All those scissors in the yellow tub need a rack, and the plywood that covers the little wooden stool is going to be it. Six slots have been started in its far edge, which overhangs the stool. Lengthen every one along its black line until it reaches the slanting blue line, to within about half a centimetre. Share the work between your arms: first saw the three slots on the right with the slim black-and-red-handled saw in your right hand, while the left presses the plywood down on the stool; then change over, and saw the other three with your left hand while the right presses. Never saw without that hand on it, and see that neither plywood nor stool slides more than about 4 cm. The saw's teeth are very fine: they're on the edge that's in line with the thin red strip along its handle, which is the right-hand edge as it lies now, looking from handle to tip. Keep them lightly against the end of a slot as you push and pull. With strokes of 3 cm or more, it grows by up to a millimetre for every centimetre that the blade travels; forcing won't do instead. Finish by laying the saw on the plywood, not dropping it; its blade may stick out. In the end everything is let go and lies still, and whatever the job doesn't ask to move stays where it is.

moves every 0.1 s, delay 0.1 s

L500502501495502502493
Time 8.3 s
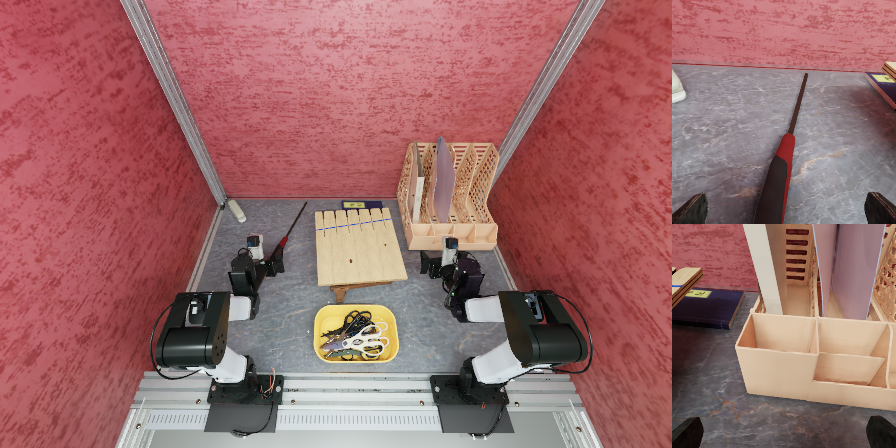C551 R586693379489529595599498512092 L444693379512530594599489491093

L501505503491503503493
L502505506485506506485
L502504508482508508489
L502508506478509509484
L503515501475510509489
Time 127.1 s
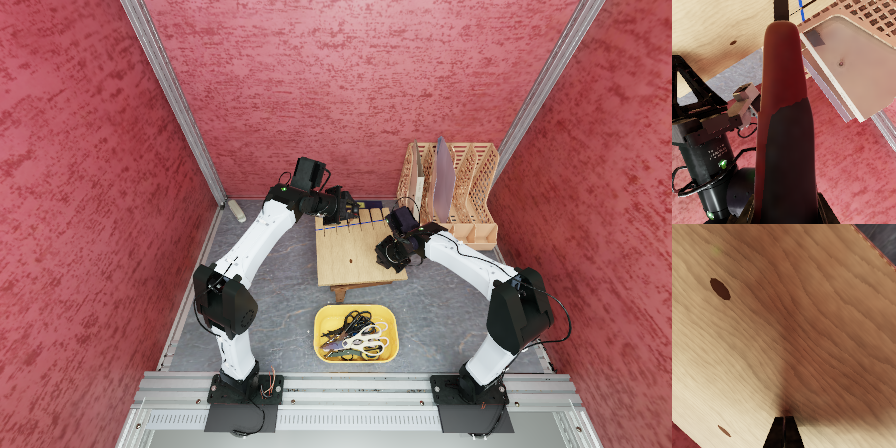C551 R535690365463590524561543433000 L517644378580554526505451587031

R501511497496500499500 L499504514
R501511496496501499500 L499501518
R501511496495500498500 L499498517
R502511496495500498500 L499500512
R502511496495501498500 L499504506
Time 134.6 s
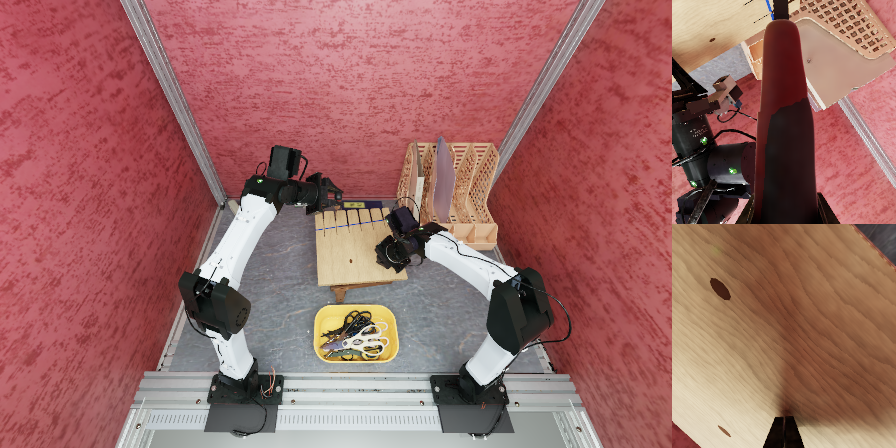C551 R535690365463590524561543433000 L506630380582548532496449586031

R502511496495500498500 L500503489497499502490
R502511496496500499500 L500521498497499502490
R501511497496500499500 L500529505497499502490
R501511497496501499500 L500528510
R501511496495500499500 L499525510
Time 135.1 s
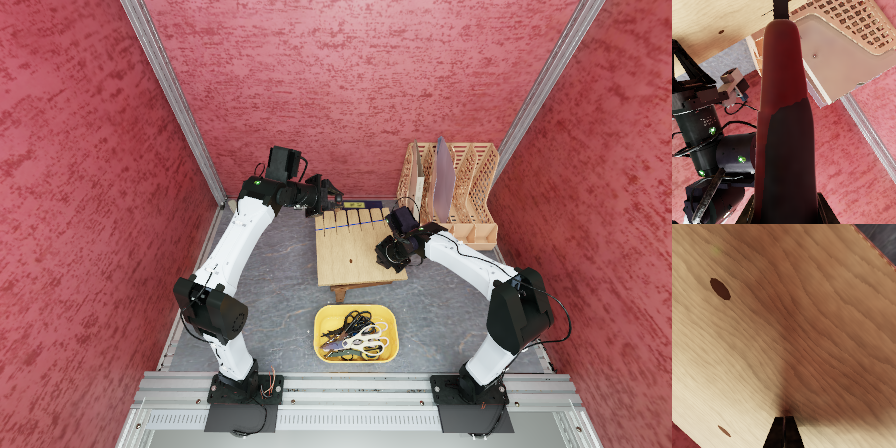C551 R535690365463590524561543433000 L506634378581549531497450587031

R502511496495500498500 L499523510
R502511496495501498500 L499523510
R501511497496500499500 L498523510
R501511497496500499500 L498524510
R501511497496500499500 L499506502
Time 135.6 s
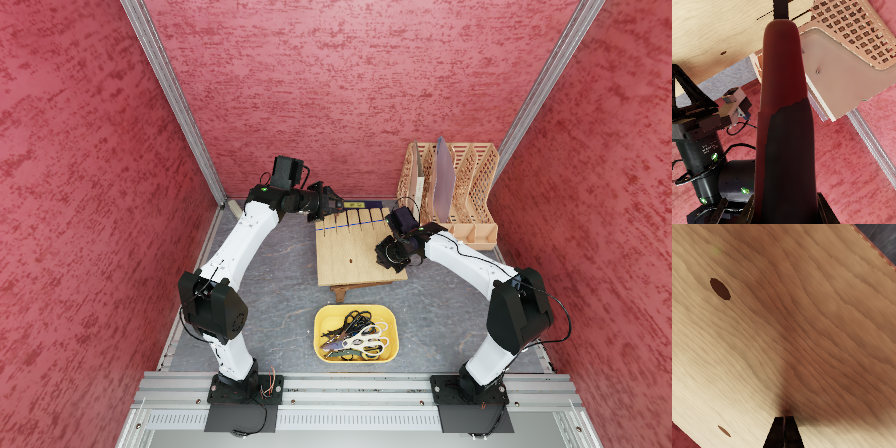C551 R535690365463590524561543433000 L506643382581549532496450587031

R501511496495500499500 L500488494
R502511496495500498500 L501473487
R501511496496500499500 L501463481
R501511497496500499500 L501460478
R501511497496500499500 L502462474498500502490
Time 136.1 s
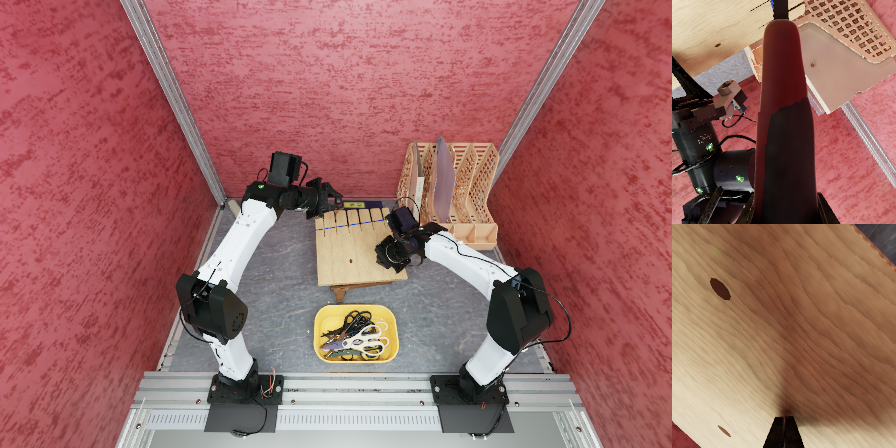C551 R535690365463590524561543433000 L506633379582548533496448586031

R501511496495500499500 L501484481497499503490
R502511496495500498500 L499504490497499503490
R501511496495500498500 L499523499496499503490
R501511497496500499500 L499531506496499503490
R501511497496500499500 L499529510
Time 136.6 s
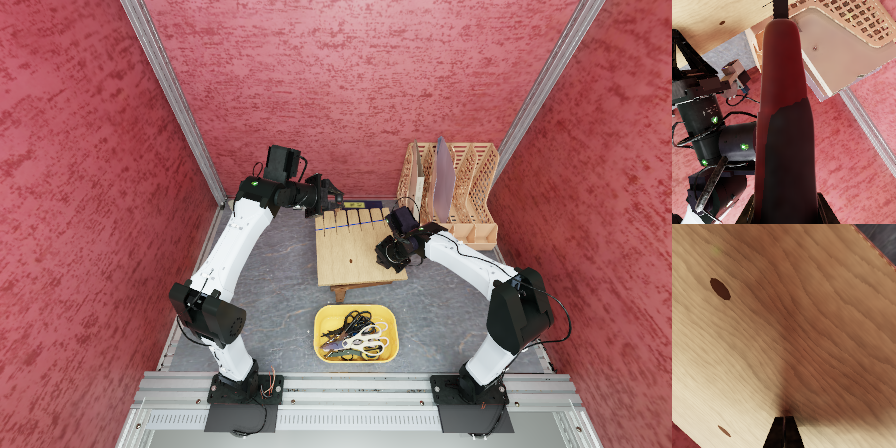C551 R535690365463590524561543433000 L506632376581549531497450587031

R501511497496500499500 L499526510
R501511496496500499500 L499526510
R502511496495500498500 L498525511
R502511496495500498500 L498525511
R501511496496500499500 L498525510
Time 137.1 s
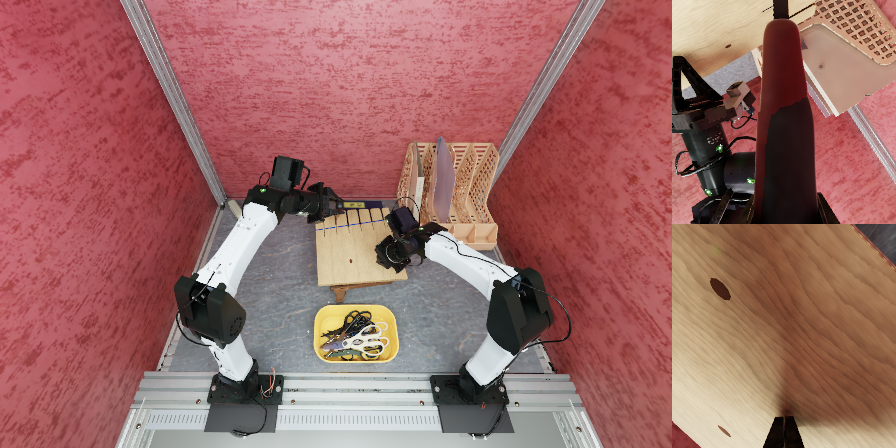C551 R535690365463590524561543433000 L506641379581550531497450587031

R501511497496500499500 L499508503
R501511497496500499500 L500489495
R502511496495501498500 L500474487
R502511496495500498500 L501465482
R501511496496500499500 L500463479
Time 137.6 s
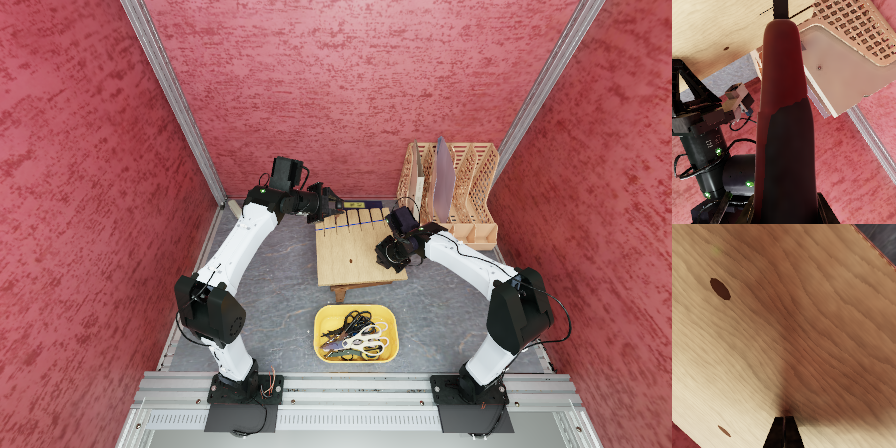C551 R535690365463590524561543433000 L506637378581548532496449586031

R501511497496500499500 L501464475
R501511497496500499500 L500484482497499502490
R501511496495500498500 L499504489497499502490
R502511496495500498500 L499521497497499502490
R501511497496500499500 L500529504497499502490
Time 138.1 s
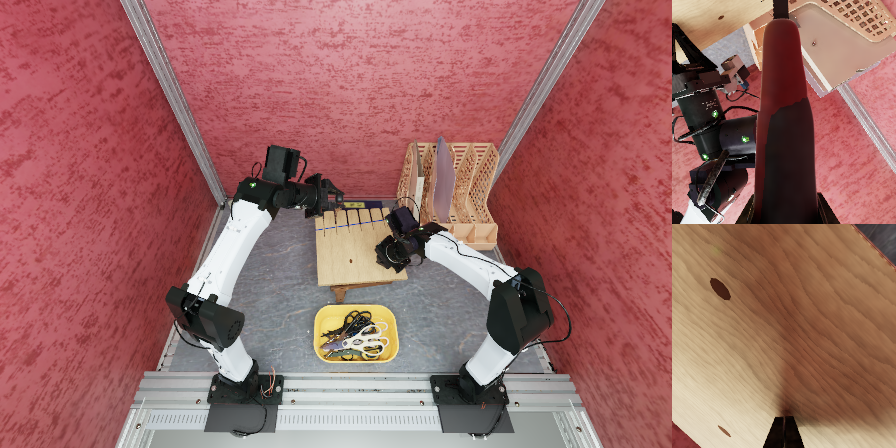C551 R535690365463590524561543433000 L506628373582548532496449586031

R501511497496500499500 L500528509
R501511497496500499500 L499526509
R502511496495500498500 L499524509
R502511496495500498500 L499523510
R501511497496500499500 L498523510
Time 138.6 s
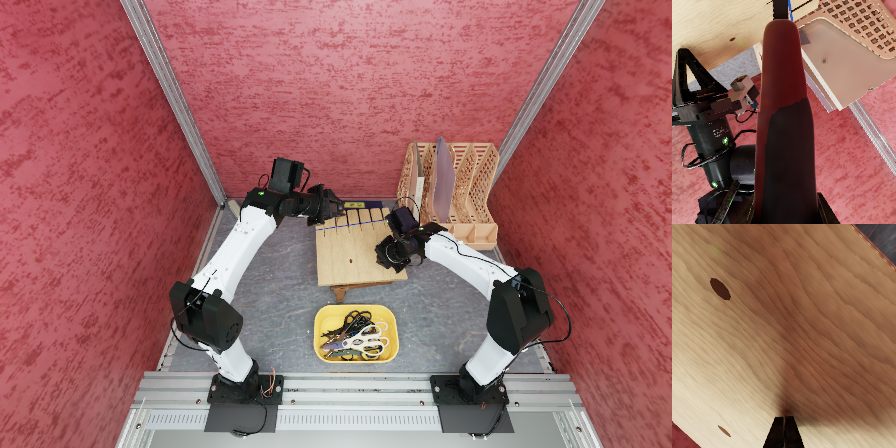C551 R535690365463590524561543433000 L507639376581549531497449586031

R501511497496500499500 L498523511
R501511497496500499500 L498519510
R502511496496500499500 L499514511
R502511496495500498500 L499510513
R502511496495500498500 L499510515
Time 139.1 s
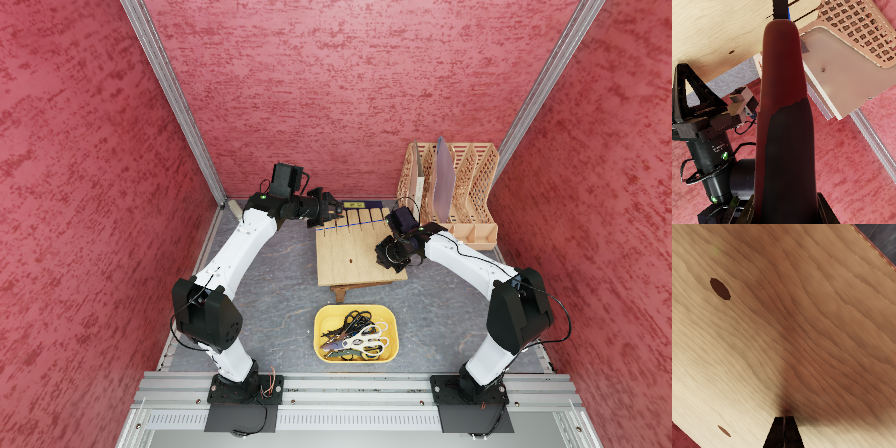C551 R535690365463590524561543433000 L506643378581549532496449586031

R501511496496500499500 L500505518
R501511497496500499500 L499499518
R501511497496500499500 L499498513
R502511496495500498500 L499502507
R502511496495500498500 L500507503498501502490
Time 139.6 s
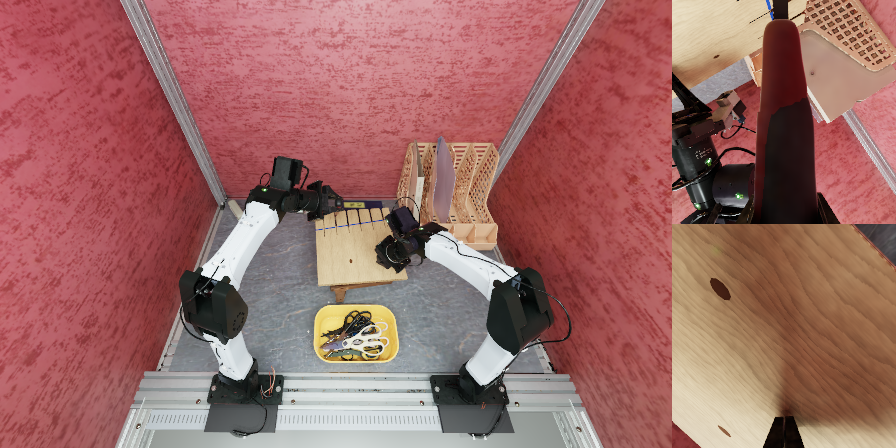C551 R535690365463590524561543433000 L506641383581548533495449586031

R501511497496500499500 L500509502497501502490
R501511497496500499500 L501508503498501502490
R501511497496500499500 L501508503
R501511496496500499500 L500507503
R502511496495500498500 L500505502
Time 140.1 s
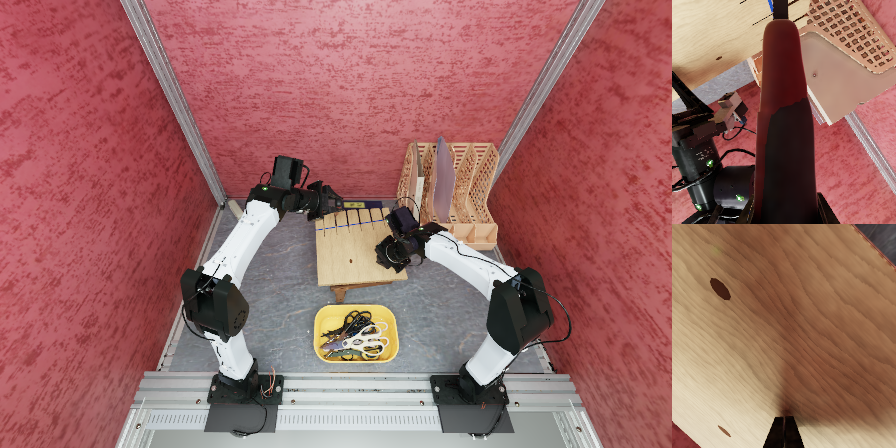C551 R535690365463590524561543433000 L506643383581549532496450587031

R502511496495500498500
R502511496495501499500
R501511497496500499500
R501511497496500499500
R501511497496500499500
R501511496496500499500 L500492493
R502511496495500498500 L501484486
R502511496495500498500 L501475479
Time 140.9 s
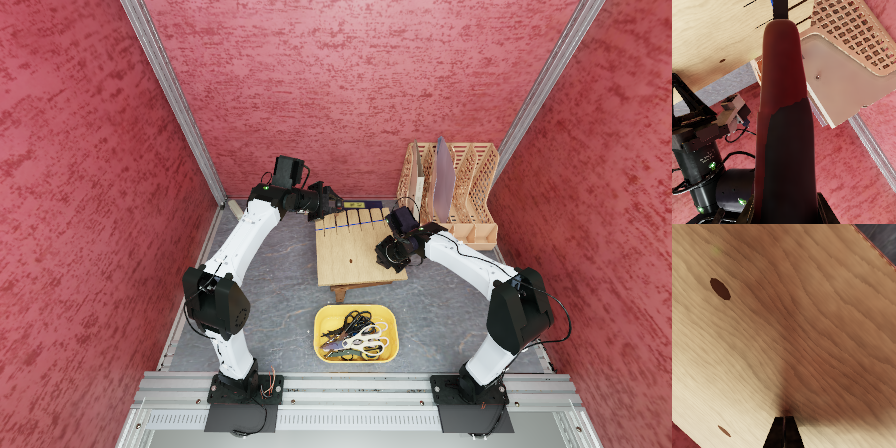C551 R535690365463590524561543433000 L506643383581550531497451587031

R501511496496500499500 L500468473
R501511497496500499500 L500463468
R501511497496501499500 L501461466
R501511496495500498500 L501464468
R502511496495500498500 L501470471
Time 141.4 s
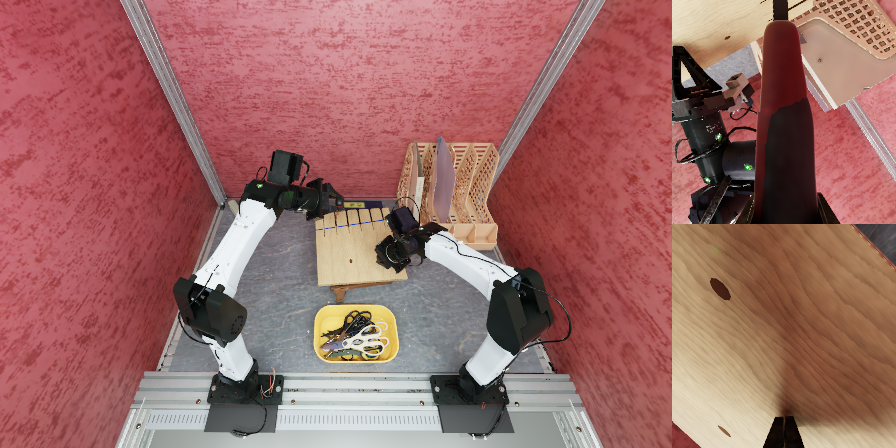C551 R535690365463590524561543433000 L506634376581550531498450587031

R502511496496501499500 L500488482
R501511497496500499500 L499504491
R501511497496500499500 L498515500
R502511496495500498500 L499521505
R502511496495501498500 L499520508
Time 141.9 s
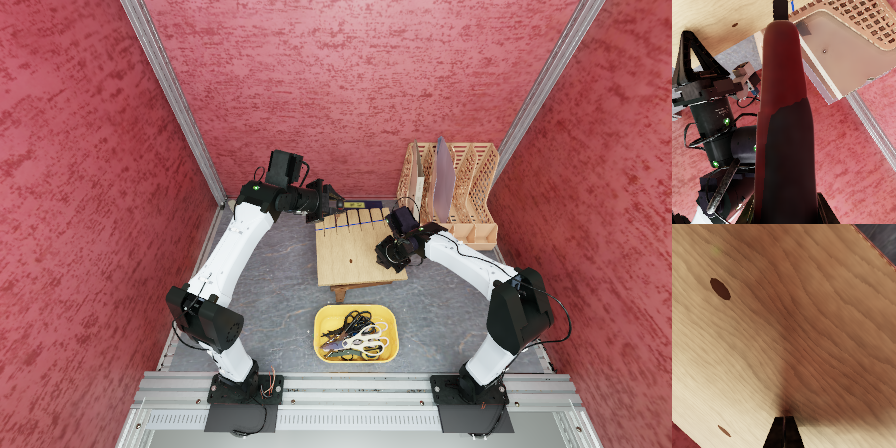C551 R535690365463590524561543433000 L507632372581551531498451587031

R501511497496500499500 L499520508
R501511497496500499500 L498520510
R501511497496500499500 L498521510
R501511496495500498500 L499521510
R502511496495500498500 L499520510
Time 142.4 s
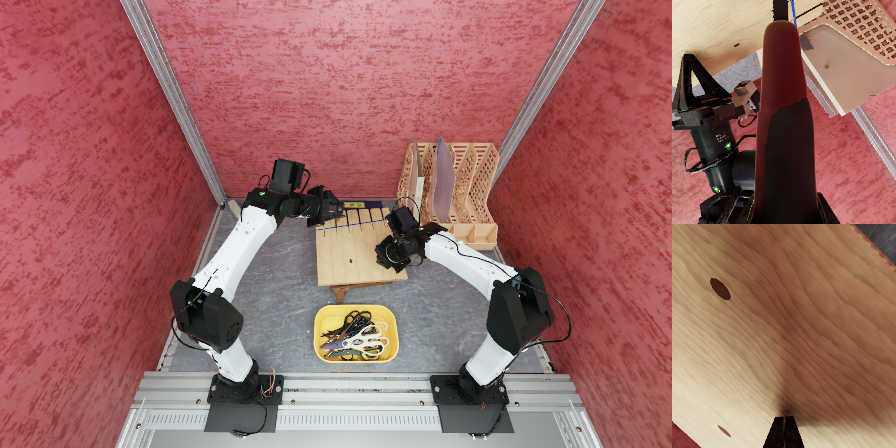C551 R535690365463590524561543433000 L506640376580551531497451587031

R501511497496500499500 L500518509
R501511497496501499500 L500513511
R501511497496500499500 L500509512
R502511496495500498500 L500505510
R502511496495500498500 L499497511
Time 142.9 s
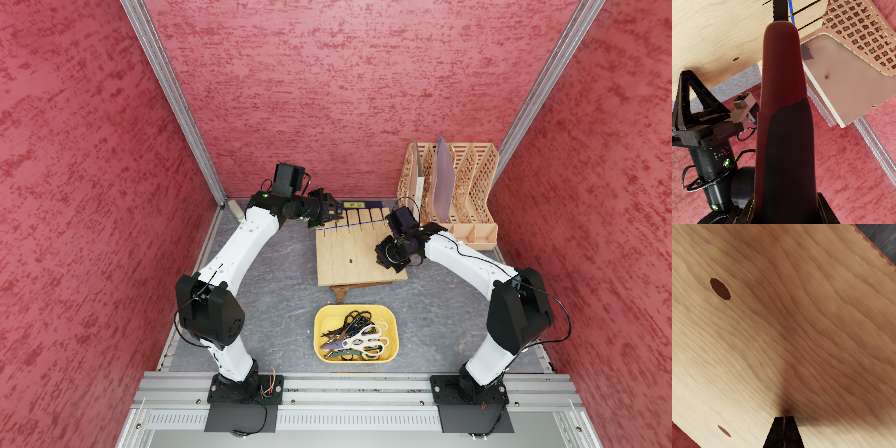C551 R535690365463590524561543433000 L506646379580551531497452588031

R501511496496501499500 L499490513
R501511497496500499500 L499490510
R501511497496500499500 L500495504
R502511496495500498500 L501501498
R502511496495500498500 L501502497
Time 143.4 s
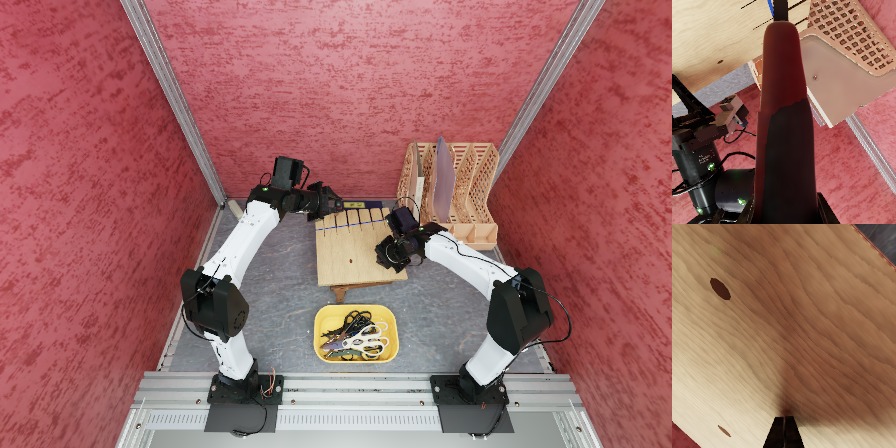C551 R535690365463590524561543433000 L506643383580550533496450586031

R501511496495500499500 L501502498
R501511497496500499500 L501501498
R501511497496500499500 L501501498
R501511497496500499500
R502511496495500498500
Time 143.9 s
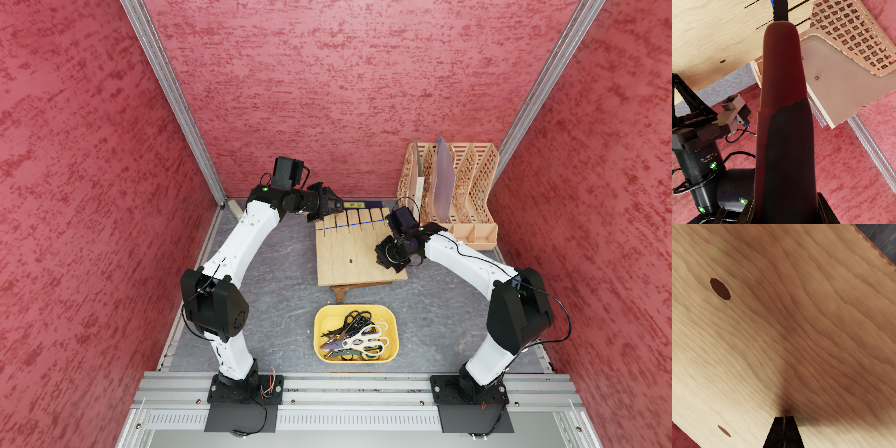C551 R535690365463590524561543433000 L506643383580550532497450587031

R502511496495500498500
R501511497496501499500
R501511497496500499500
R501511497496500499500
R502511496495500498500 L500493511
R502511496495500498500 L498486522
R501511497496500499500 L497485534503500500490
R501511497496500499500 L494490538505500500490
R501511497496500499500 L488500530505500501490
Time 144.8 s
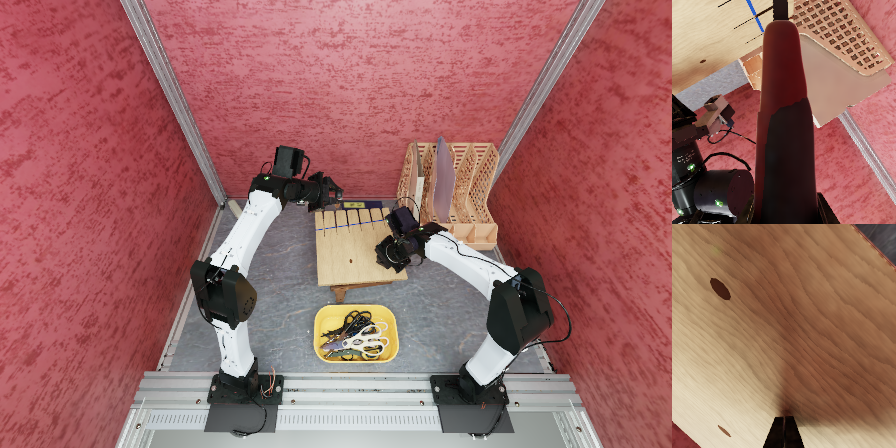C551 R535690365463590524561543433000 L506639393581549534496448585031

R502511496495500498500 L484506523504500501490
R502511496495500498500 L485506513
R501511497496500499500 L484500505503499499490
R501511497496500499500 L485497500503499499490
R501511497496500499500 L484496497502499498490
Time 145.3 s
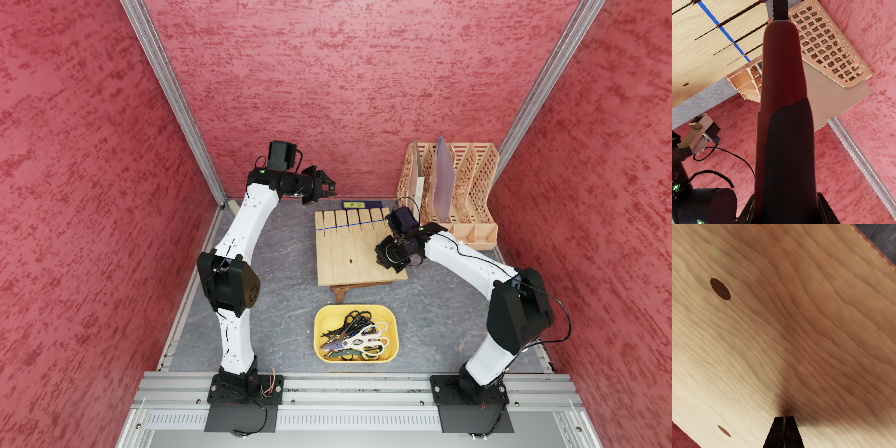C551 R535690365463590524561543433000 L500642399580549535495447585031

R501511496495500499500 L484490496504499498490
R502511496495500498500 L486482494506499498490
R501511496495500498500 L491479494507500498490
R501511497496500499500 L494479492506500498490
R501511497496500499500 L494482490505500498490
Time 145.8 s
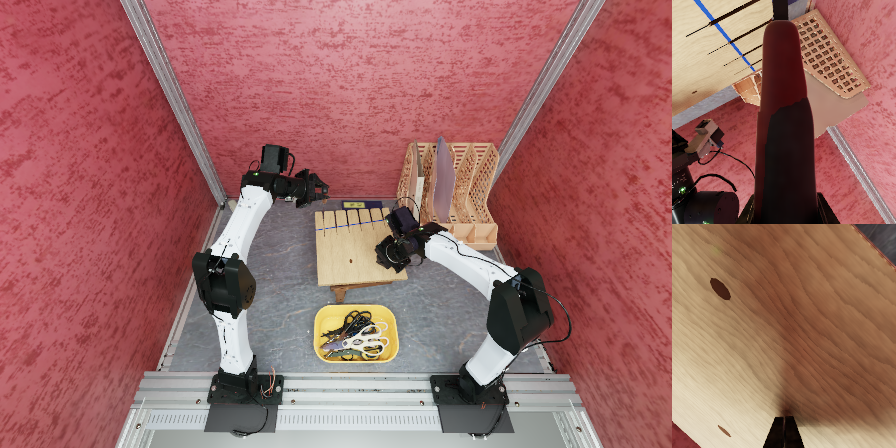C551 R535690365463590524561543433000 L496644399579549536493449586031

R501511497496500499500 L493485489504500499490
R501511496495500498500 L493484489504500499490
R502511496495500498500 L495484492504500499490
R501511497496500499500 L496486493504500499490
R501511497496500499500 L497488494503500499490
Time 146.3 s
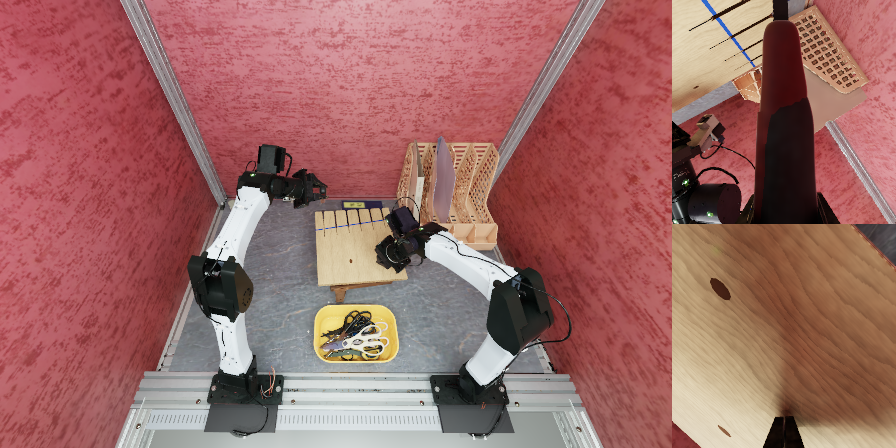C551 R535690365463590524561543433000 L494643397580548536492449586031

R501511497496500499500 L497489494503500499490
R501511496495500498500 L497488494503500499490
R502511496495500498500 L496489494503500499490
R501511497496501499500 L497488496503500499490
R501511497496500499500 L498491498
R501511497496500499500 L500497500
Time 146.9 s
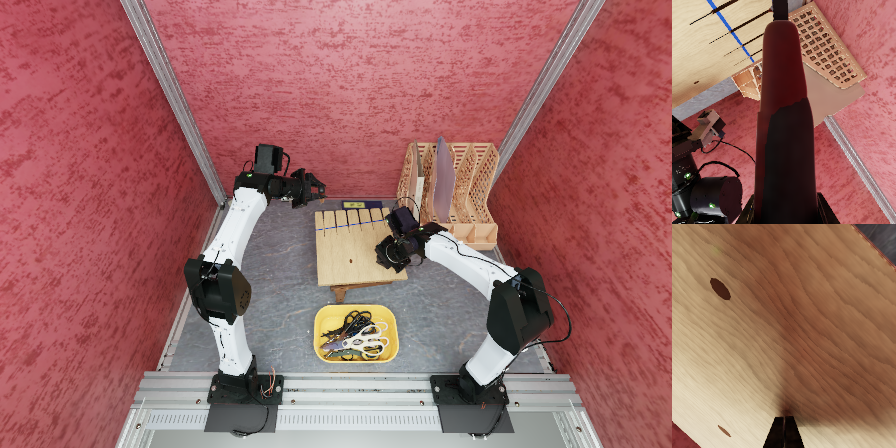C551 R535690365463590524561543433000 L493640395580547537492447585031

R502511496495500498500
R502511496495500498500
R501511497496500499500
R501511497496500499500
R501511497496500499500 L501499497
R501511496495500499500 L501498494499500500490
R502511496495500498500 L502495488498500500490
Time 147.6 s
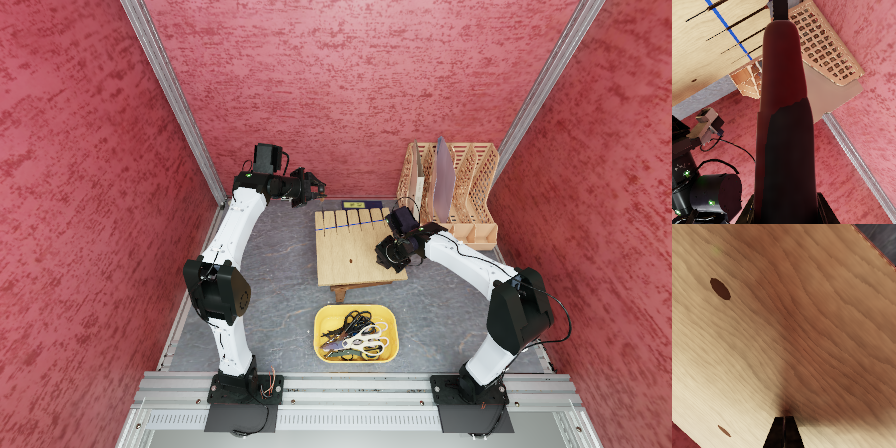C551 R535690365463590524561543433000 L493640395580547537492447584031

R502511496495500498500 L502490484497500500490
R501511497496500499500 L503485476496499500490
R501511497496500499500 L502482471495499500490
R501511497496501499500 L504480466495499500490
R501511496495500498500 L505481464494499500490
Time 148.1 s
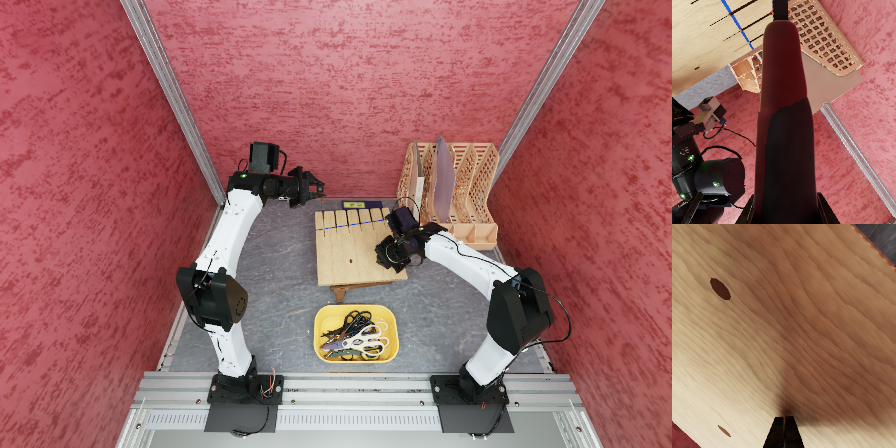C551 R535690365463590524561543433000 L493632388581545537492446584031

R502511496495500498500 L504486467493499501490
R502511496495501499500 L503492471492498501490
R501511497496500499500 L501507483493498502490
R501511497496500499500 L502519492493498502490
R501511497496500499500 L502528500493498502490
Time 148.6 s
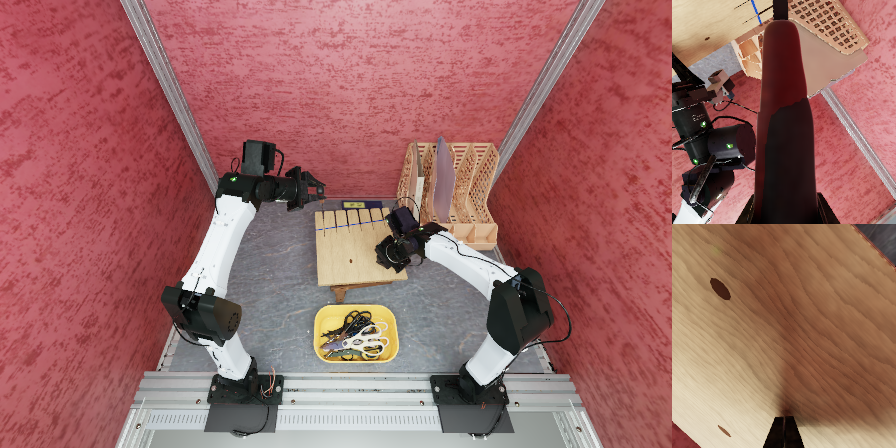C551 R535690365463590524561543433000 L494627378581545536492447584031

R502511496495501498500 L502530508495498501490
R502511496495500498500 L501527511497498501490
R501511497496500499500 L500526511
R501511497496500499500 L500525511
R501511497496500499500 L500526511
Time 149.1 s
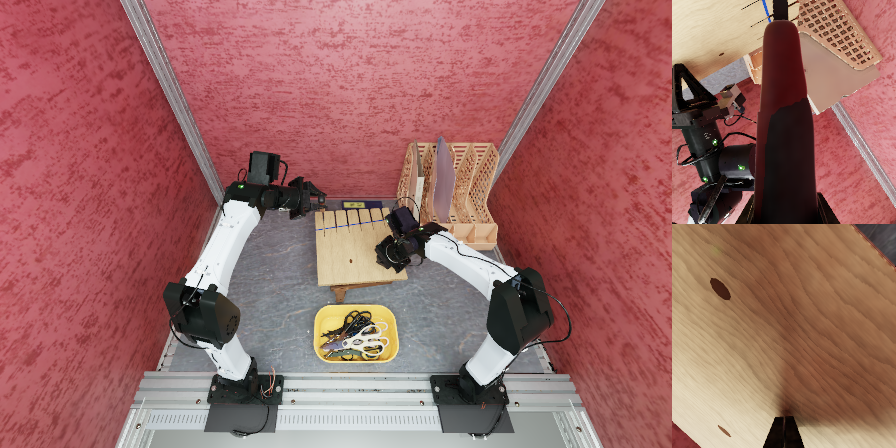C551 R535690365463590524561543433000 L495637381581547535492449586031

R502511496495500498500 L500527511
R502511496495501498500 L500528511
R501511497496501499500 L500510504498498501490
R501511497496500499500 L500492496497498500490
R501511497496500499500 L501477489497498500490
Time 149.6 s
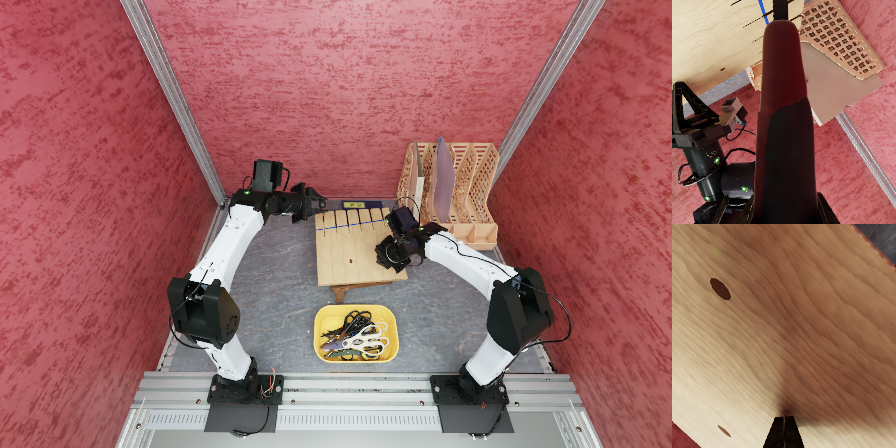C551 R535690365463590524561543433000 L495642383581547535492449585031

R502511496495501498500 L501466483497498501490
R502511496495500498500 L501460478497498501490
R501511496496500499500 L501461475497498501490
R501511497496500499500 L501483481495498501490
R501511497496500499500 L500506490494498502490
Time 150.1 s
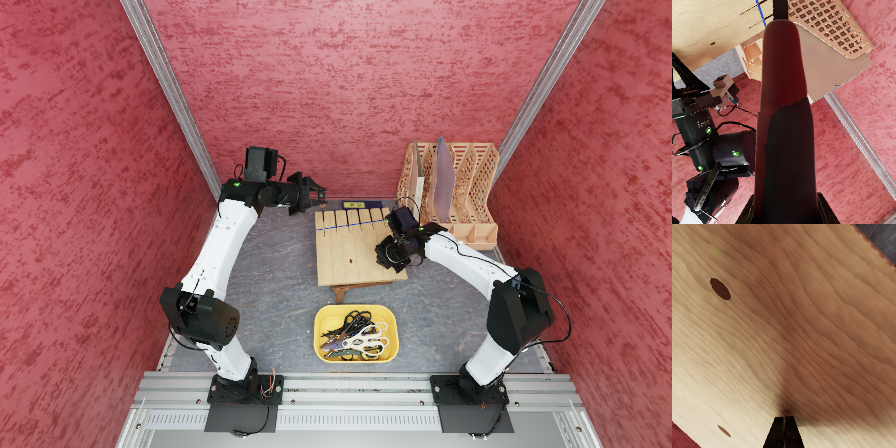C551 R535690365463590524561543433000 L495627377582544537491446584031

R502511496495501498500 L500524500493498502490
R502511496495500498500 L501533506493498502490
R501511496496500499500 L501532510496498501490
R501511497496500499500 L500527511
R501511497496500499500 L499526511
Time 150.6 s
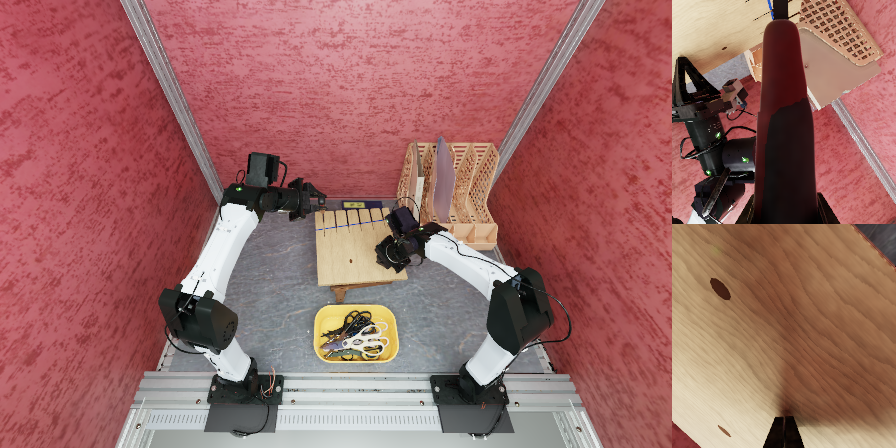C551 R535690365463590524561543433000 L495635378581547535492449586031

R502511496495500498500 L499524510
R502511496495500498500 L499524510
R501511497496500499500 L499525511
R501511497496500499500 L500507503497499501490
R501511497496500499500 L501490495497499501490
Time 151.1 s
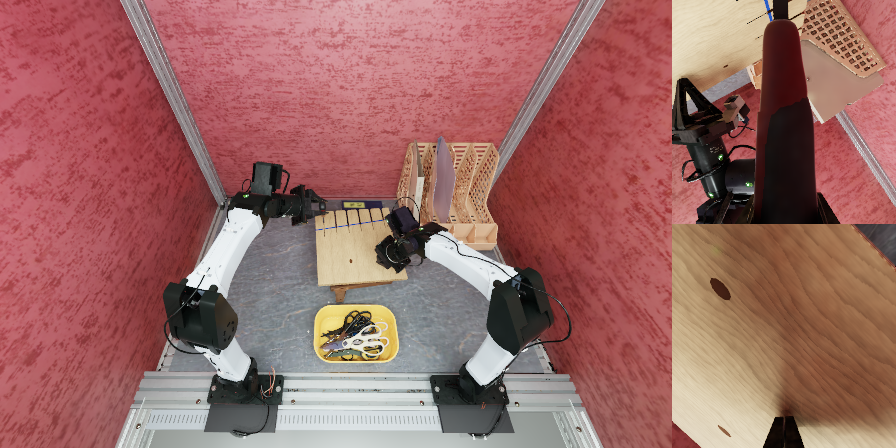C551 R535690365463590524561543433000 L495643381581546536492448585031

R501511496495500498500 L501476488497499501490
R502511496495500498500 L501468483497499501490
R502511497496501499500 L501466479496499501490
R501511497496500499500 L502465476495499501490
R501511497496500499500 L502485482495498501490
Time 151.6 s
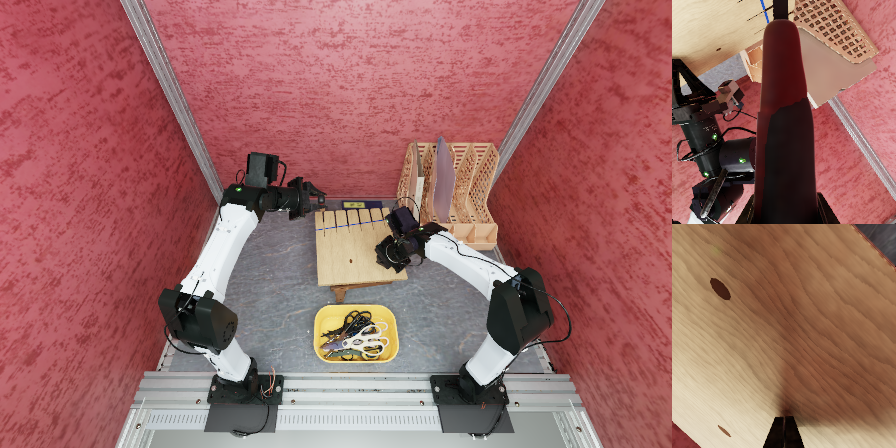C551 R535690365463590524561543433000 L495631378581545537492447584031

R501511496495500498500 L500506490494498501490
R502511496495500498500 L500524499494498502490
R501511497496500499500 L501531507494498502490
R501511497496500499500 L501530511496498501490
R501511497496500499500 L500529511497498501490
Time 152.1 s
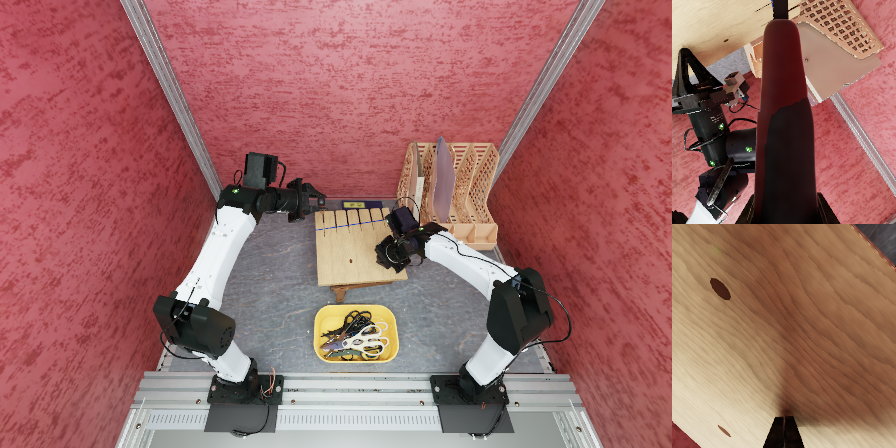C551 R535690365463590524561543433000 L495633375581546536492448585031

R501511496495500498500 L499529511497498501490
R502511496495500498500 L500528511497498501490
R501511497496501499500 L499528511497498501490
R501511497496501499500 L499529512496498501490
R501511497496500499500 L499511504496498501490
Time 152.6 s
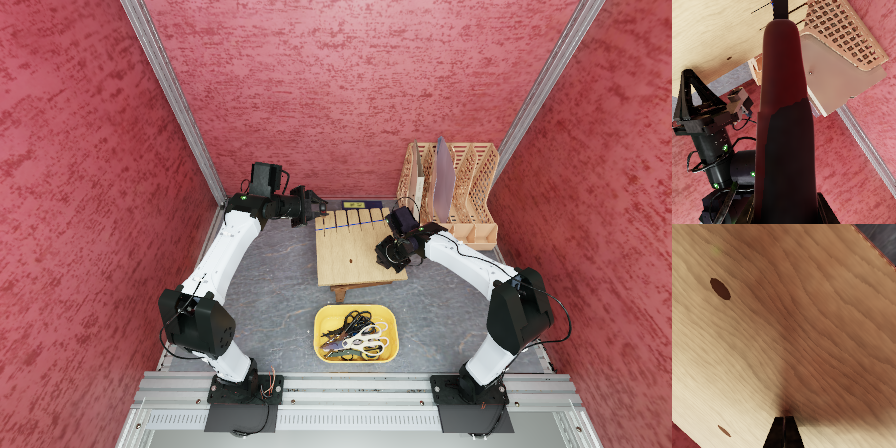C551 R535690365463590524561543433000 L495641378581546536492448585031

R502511496495500498500 L500493497496498501490
R502511496495500498500 L501479490496499501490
R501511496496500499500 L501470484496499501490
R501511497496500499500 L501467481496498501490
R501511497496500499500 L502469477495498501490
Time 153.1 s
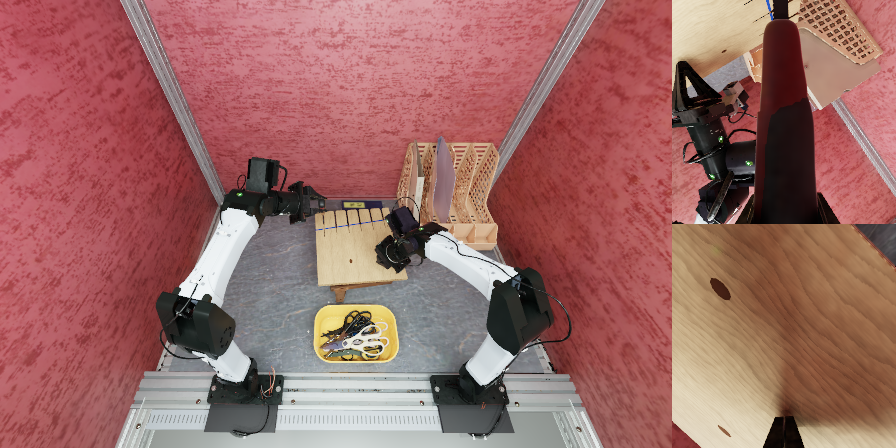C551 R535690365463590524561543433000 L495634376581545537492447584031

R502511496495500498500 L502488483494498501490
R502511496495500498500 L500506490494498502490
R501511497496500499500 L500521498494498502490
R501511497496500499500 L500531504494498502490
R501511497496500499500 L500531508496498502490
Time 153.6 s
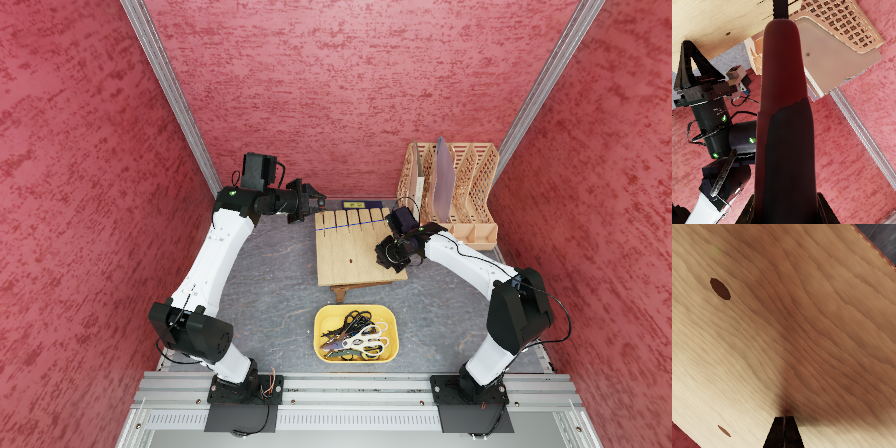C551 R535690365463590524561543433000 L495630372581546536492448585031

R501511496495500498500 L500528508497498501490
R502511496495501498500 L499527509497498501490
R501511497496500499500 L499527510496498501490
R501511497496500499500 L499528511496498501490
R501511497496500499500 L499528512495498501490
